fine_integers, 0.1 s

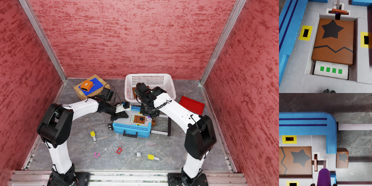R 315 -110 160, 26 -4 -96, -15 -99 0, 14. L 334 29 94, 0 -76 -65, -100 0 -1, 0. Camera -135 -45 882, 64 -1 -77, 1 -100 1
31494,-10975,16036,30888,-2355,4126,1448,33419,2901,9357,17012,-17199,7982,0

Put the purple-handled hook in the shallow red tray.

31379,-11121,17891,30865,-2316,4002,0,32559,3871,6910,17660,-17003,6922,0
